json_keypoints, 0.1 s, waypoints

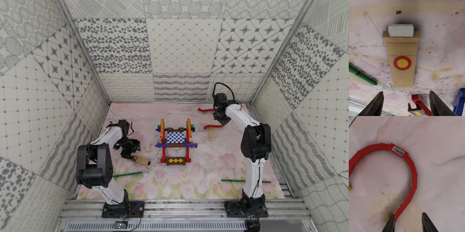R 492 -263 100, 35 -28 -89, -75 -65 -9, 36. L 264 275 60, -8 -30 -95, 96 -29 1, 63. Camera -118 57 881, 64 -1 -77, 0 -100 0
{"right": {"points": [449.7, -230.3, 207.8, 513.0, -245.1, 103.1, 470.4, -281.9, 97.8]}, "left": {"points": [273.2, 310.4, 174.6, 303.9, 262.7, 60.9, 224.2, 287.1, 59.7]}}

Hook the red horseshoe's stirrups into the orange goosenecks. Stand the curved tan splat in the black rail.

{"right": {"points": [457.4, -243.4, 180.4, 516.4, -260.4, 73.4, 471.8, -296.6, 70.0]}, "left": {"points": [268.6, 310.4, 175.7, 300.4, 267.7, 60.2, 219.8, 292.8, 59.5]}}
